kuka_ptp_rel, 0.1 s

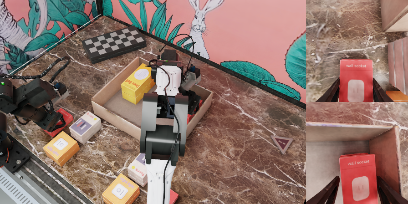R joints 32 135 113 -52 25 29, 475 -91 42, 42 -23 -88, -6 -97 22, 73. L joints -34 47 17 -35 -16 -30, 175 240 27, 48 0 -88, -1 -100 -1, 57. Camera -98 -377 813, 52 39 -76, 60 -80 0

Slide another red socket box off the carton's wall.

R: PTP_REL {A1 0.00, A2 0.01, A3 -0.12, A4 0.14, A5 0.02, A6 -0.01}
L: PTP_REL {A1 -0.03, A2 0.02, A3 -0.19, A4 0.20, A5 -0.01, A6 0.00}
L: GRIP(50.5)
